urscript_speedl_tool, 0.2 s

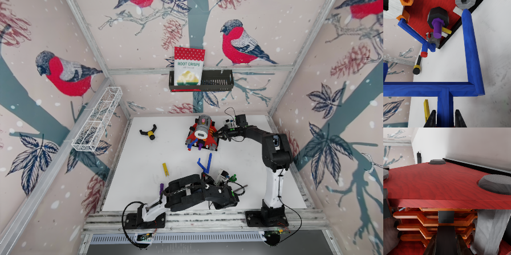R 144 792 598, -86 47 22, 45 88 -12, 18. L 55 823 335, -34 31 89, 49 87 -12, 17. Camera 897, -2 77 64, 100 2 0

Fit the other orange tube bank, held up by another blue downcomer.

speedl(in_tool([0.000, 0.000, 0.000, 0.01, 0.01, -0.02]), a=5) # right
rq_move(243) # right
speedl(in_tool([0.000, 0.000, 0.000, 0.00, 0.00, 0.00]), a=5) # left
rq_move(249) # left
